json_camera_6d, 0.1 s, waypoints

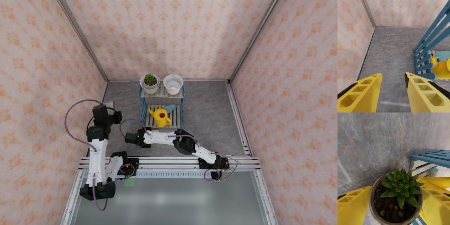R -148 171 985, 5 0 100, 2 -100 0, 87. L -331 8 836, -7 -33 94, 99 -9 4, 44. Camera 985, -1 -50 -87
{"right": {"position": [-0.148, 0.171, 0.985], "rotation": [-0.998, -0.022, 0.051, 0.022, -1.000, -0.003], "gripper": 0.087}, "left": {"position": [-0.331, 0.008, 0.836], "rotation": [-0.069, -0.938, -0.340, 0.995, -0.090, 0.044], "gripper": 0.044}}

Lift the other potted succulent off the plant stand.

{"right": {"position": [-0.148, 0.170, 0.984], "rotation": [-0.999, -0.024, 0.046, 0.024, -1.000, -0.007], "gripper": 0.072}, "left": {"position": [-0.331, 0.008, 0.836], "rotation": [-0.058, -0.935, -0.349, 0.996, -0.079, 0.047], "gripper": 0.044}}
